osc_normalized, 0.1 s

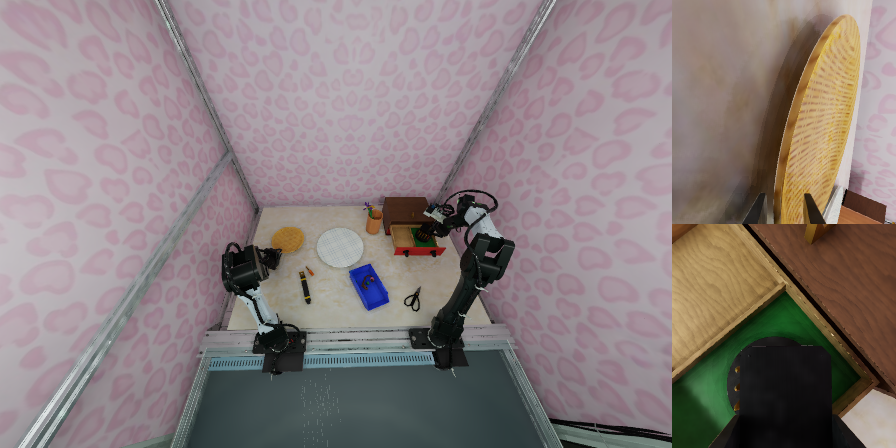R 444 -393 139, 36 36 -86, 74 -67 3, 48. L 410 374 22, 82 -29 -50, 47 -17 87, 19. Camera -134 87 887, 64 -1 -77, -2 -100 -1

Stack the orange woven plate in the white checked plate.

[0.002, -0.002, 0.003, 0.000, 0.000, 0.000, 0.22, 0.001, -0.007, 0.002, 0.001, 0.012, -0.002, 1.00]
